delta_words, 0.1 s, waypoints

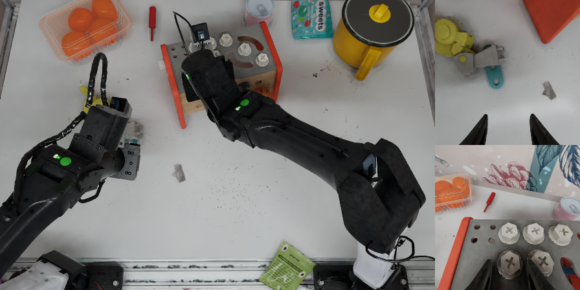R -31 707 432, -24 52 82, 96 -1 29, 38. L -186 754 241, 10 91 40, 98 -3 -17, 45. Camera 876, 1 94 33, 100 -1 0

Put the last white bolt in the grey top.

R right 18 up 35 near 35 tipnear 2 ccw 4 tipright 1 L left 16 down 49 away 21 tipnear 1 ccw 12 tipleft 1 open 1
